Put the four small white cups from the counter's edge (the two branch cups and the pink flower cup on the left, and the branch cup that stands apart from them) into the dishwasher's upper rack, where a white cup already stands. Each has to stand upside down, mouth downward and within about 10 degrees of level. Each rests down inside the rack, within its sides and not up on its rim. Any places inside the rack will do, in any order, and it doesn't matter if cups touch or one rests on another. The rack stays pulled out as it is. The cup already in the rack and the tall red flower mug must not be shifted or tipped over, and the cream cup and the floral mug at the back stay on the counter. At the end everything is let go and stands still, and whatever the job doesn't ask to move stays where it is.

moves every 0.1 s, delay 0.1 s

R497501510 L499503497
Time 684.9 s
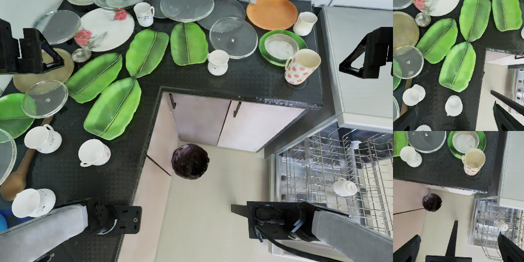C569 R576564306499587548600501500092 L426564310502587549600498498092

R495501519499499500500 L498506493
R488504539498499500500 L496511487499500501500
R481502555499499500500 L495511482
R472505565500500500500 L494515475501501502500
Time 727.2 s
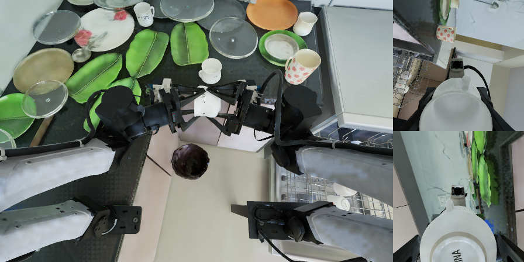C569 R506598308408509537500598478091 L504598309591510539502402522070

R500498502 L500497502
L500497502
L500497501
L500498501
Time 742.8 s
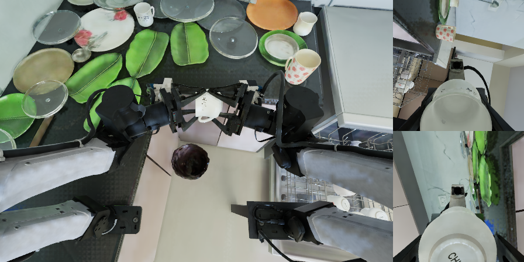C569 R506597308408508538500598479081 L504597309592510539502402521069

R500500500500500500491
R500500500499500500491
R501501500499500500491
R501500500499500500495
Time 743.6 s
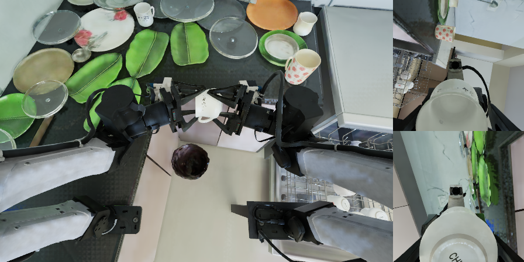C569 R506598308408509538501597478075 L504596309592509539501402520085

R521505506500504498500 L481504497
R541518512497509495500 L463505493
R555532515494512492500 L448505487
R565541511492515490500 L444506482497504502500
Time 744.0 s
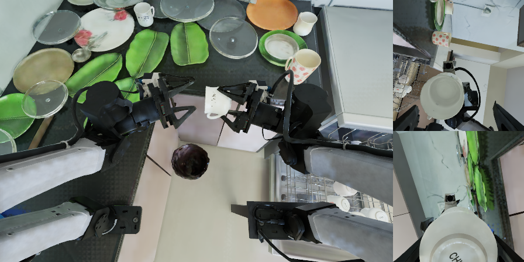C569 R516601313412514546501596473075 L495593312590507544499402518092

R567546504491515490500 L447511478495507502500
R568550494489515490500 L462509476496509501500
R567552488487515490500 L475508475497511500500
R564553477486515491500 L491510477497511499500
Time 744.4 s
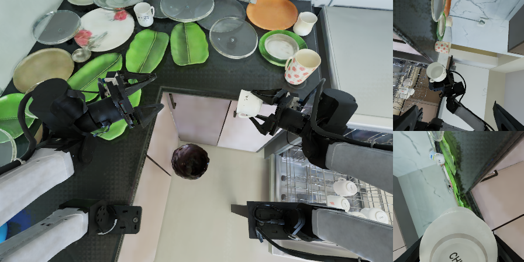C569 R541617317429533562503590456075 L476591312588509547500402519092

R562551471486515492500 L500510482497509499500
R563548467485515491500 L504511486496507499500
R565546466485516491500 L503512489495505499500
R570540470486514487500 L503513490495504499500
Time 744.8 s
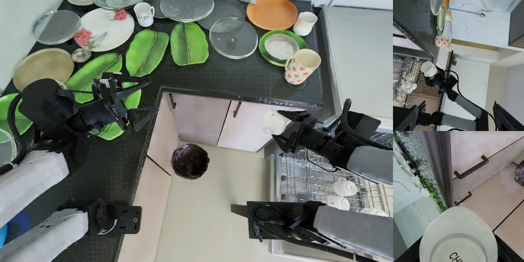C569 R565634307447553566494576435075 L474590309590508542501401517092

R575533476487511485500 L502513491495503499500
R580529479488507482500 L502513492495502500500
R582528478487504480500 L501509495496501500500
R582528476486501480500 L500506498
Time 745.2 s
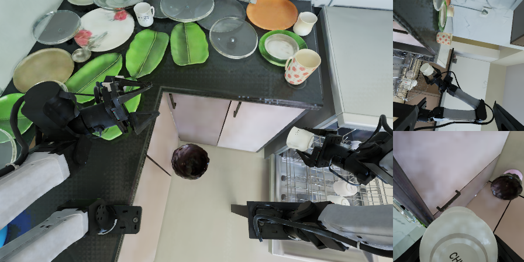C569 R591645298465571562488562422075 L475592307591509540501402519092

R582528475484500480500 L500504499
R581528473483498481500 L500503500
R580529470482498482500 L500502500
R579531468482497483500
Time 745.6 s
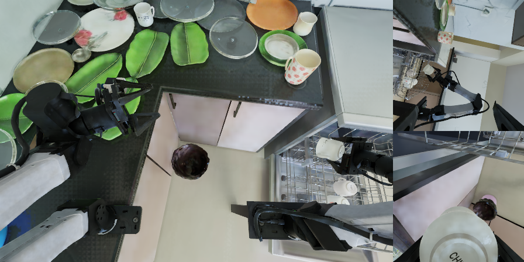C569 R620654291484585550495550413075 L475593306592509539501402520092

R578532466482496484500
R577535466482496484500
R575536466482496484500
R573540466483496485500
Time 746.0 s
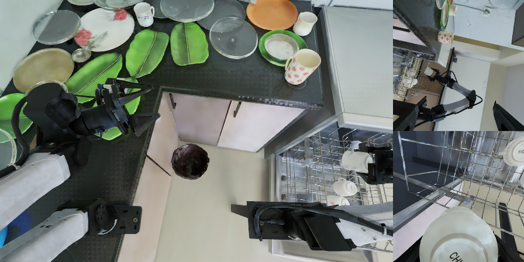C569 R647663282500594534503534406075 L475593306592509539501402521092

R574542468484495484500
R574545470485495483500
R572547472485495483500
R567549476486496483500
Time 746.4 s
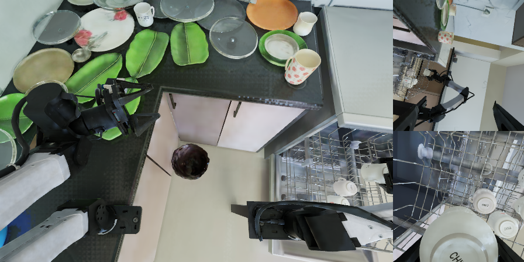C569 R674677274518596520511518402075 L475593306592509539501402521092

R562550478487496483500
R546542482489497486500
R533534486491498489500
R517520490494499494500
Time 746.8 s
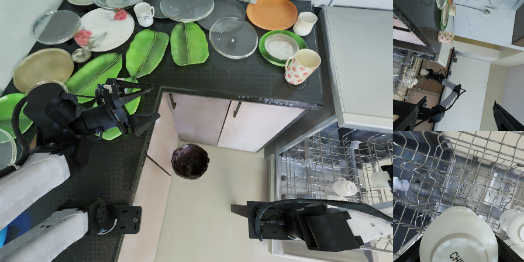C569 R694691269535593511517505402075 L475593306592509539501402521092

R508510494496500497500
R503504495
R503504496
R502504497
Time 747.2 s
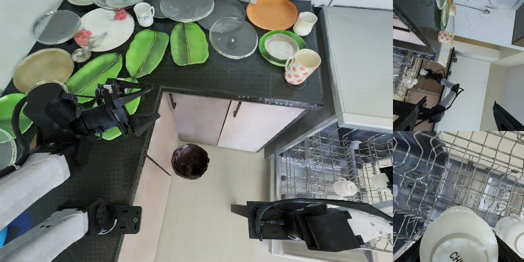C569 R696694268538592508518501402075 L475593306592509539501402521092

R502504497
R501505497
R499505497
R499503498
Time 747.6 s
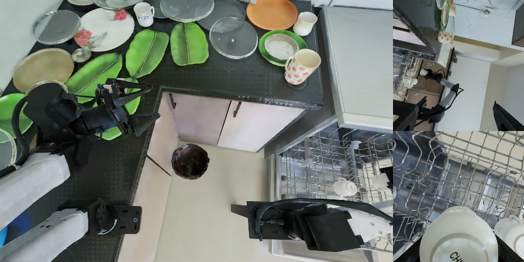C569 R697695268539592507518500402075 L475593306591509539501402521092

hold
hold
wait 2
R502501511500497500500
R505502523500495500500
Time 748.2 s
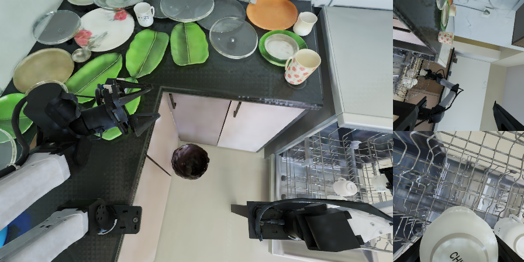C569 R697695267539592507518500402075 L475593306591509539501402521092

R506514532500493500500
R503525540500491500500
R496538533500492501500
R491545521499494503500
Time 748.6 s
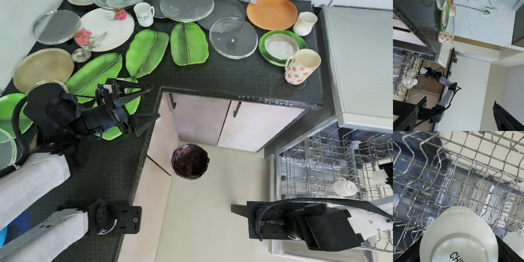C569 R702699274542591509522500403075 L475593306591509539501402521092

R492542509500497503500
R495534505
R497523506
R499515507
